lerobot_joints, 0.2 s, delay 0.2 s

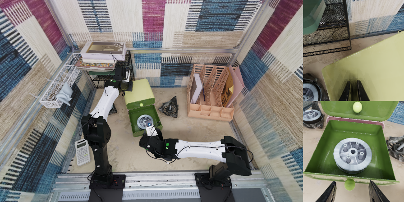R joints 74 95 65 -17 47 33, 236 59 172, 82 25 -51, 33 -94 7, 51. L joints -10 116 116 -44 -1 0, 547 204 240, 69 -12 -71, -18 -98 -1, 10. Camera -99 53 884, 62 -1 -79, -2 -100 0
{"right_j1.pos": 74.3, "right_j2.pos": 95.4, "right_j3.pos": 65.2, "right_j4.pos": -16.9, "right_j5.pos": 46.7, "right_j6.pos": 33.3, "right_grip.pos": 55, "left_j1.pos": -10.5, "left_j2.pos": 115.6, "left_j3.pos": 115.9, "left_j4.pos": -44.2, "left_j5.pos": -1.2, "left_j6.pos": 0.0, "left_grip.pos": 11}

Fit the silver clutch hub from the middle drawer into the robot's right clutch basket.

{"right_j1.pos": 61.1, "right_j2.pos": 96.1, "right_j3.pos": 78.3, "right_j4.pos": -31.9, "right_j5.pos": 10.8, "right_j6.pos": 4.2, "right_grip.pos": 69, "left_j1.pos": -10.5, "left_j2.pos": 115.6, "left_j3.pos": 115.9, "left_j4.pos": -44.2, "left_j5.pos": -1.2, "left_j6.pos": 0.0, "left_grip.pos": 10}
